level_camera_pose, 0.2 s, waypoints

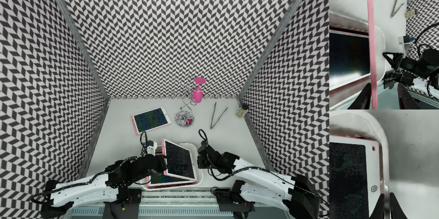R 199 836 275, -24 91 33, 97 23 8, 8. L 8 681 229, 68 58 45, 65 -76 2, 37. Camera 910, -1 78 63, 100 1 0
R550709319476591533597523508008 L502670307568558545565424502037

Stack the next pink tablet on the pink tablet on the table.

R552711319480592533598520503000 L497676312560560552568427506010
